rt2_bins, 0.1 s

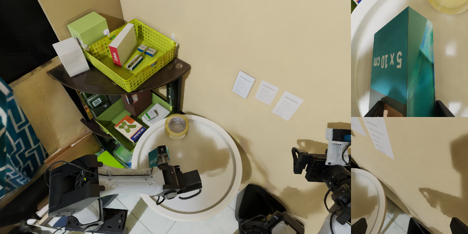R 188 -347 394, 83 2 -55, 2 -100 0, 95. L 180 79 145, 55 15 -82, 25 -97 -1, 61. Camera -83 31 960, 53 3 -84, 7 -100 1

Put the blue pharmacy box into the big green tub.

0 128 128 128 128 128 128 0 128 128 128 128 128 128 127
